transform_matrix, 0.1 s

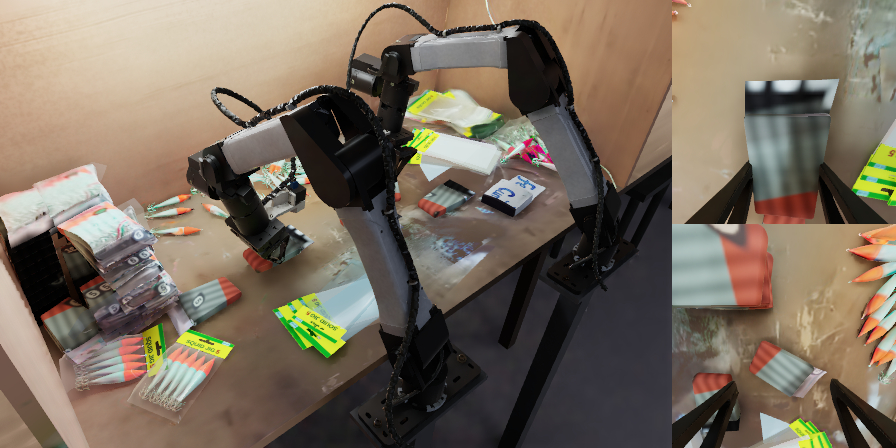R 425 -55 87, 3 19 -98, 99 11 5, 93. L 380 259 45, 6 -29 -95, -99 -11 -3, 59. Camera -257 588 705, 61 -47 -65, -61 -79 -1
right matrix: -0.117 0.993 0.030 0.425 0.975 0.109 0.194 -0.055 0.189 0.052 -0.981 0.087; gripper: 0.093
left matrix: 0.095 -0.994 0.062 0.380 -0.950 -0.110 -0.293 0.259 0.298 -0.031 -0.954 0.045; gripper: 0.059

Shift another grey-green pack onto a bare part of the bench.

right matrix: -0.554 0.827 -0.093 0.422 0.815 0.562 0.142 -0.076 0.169 0.003 -0.986 0.066
left matrix: 0.095 -0.995 0.030 0.371 -0.938 -0.099 -0.332 0.253 0.334 0.004 -0.943 0.047; gripper: 0.049
